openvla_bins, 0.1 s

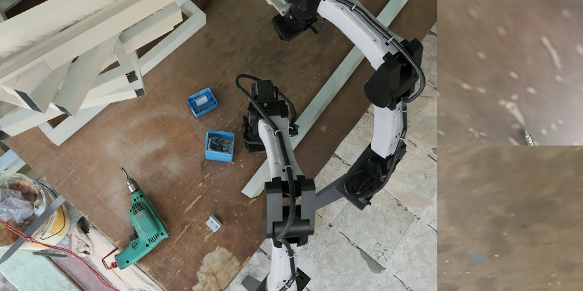R 178 -299 1079, -12 12 99, 83 -54 16, 18. L 88 -12 1145, -15 25 95, 16 96 -23, 27. Camera 1135, 0 -27 -96

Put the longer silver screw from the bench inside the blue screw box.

128 129 130 127 129 128 53 128 129 131 126 128 128 72
